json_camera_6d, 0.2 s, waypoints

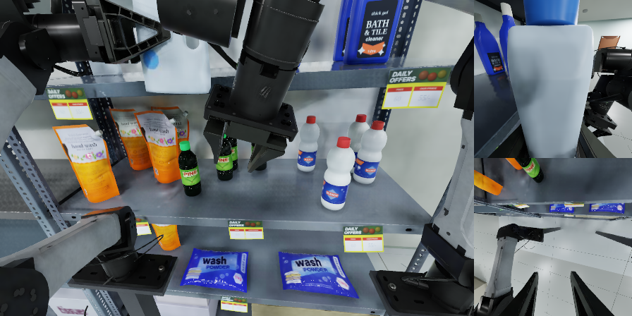R -3 3 290, -24 71 66, 97 24 10, 47. L -109 -181 300, 98 -14 16, 20 40 -90, 50. Camera 420, -5 -89 -45
{"right": {"position": [-0.003, 0.003, 0.290], "rotation": [0.090, -0.662, 0.744, 0.965, 0.242, 0.098], "gripper": 0.047}, "left": {"position": [-0.109, -0.181, 0.300], "rotation": [-0.060, -0.908, -0.414, 0.199, 0.395, -0.897], "gripper": 0.050}}

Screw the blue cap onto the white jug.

{"right": {"position": [0.017, 0.005, 0.275], "rotation": [0.063, -0.641, 0.765, 0.961, 0.245, 0.127], "gripper": 0.048}, "left": {"position": [-0.135, -0.240, 0.337], "rotation": [-0.125, -0.905, -0.408, 0.403, 0.329, -0.854], "gripper": 0.010}}
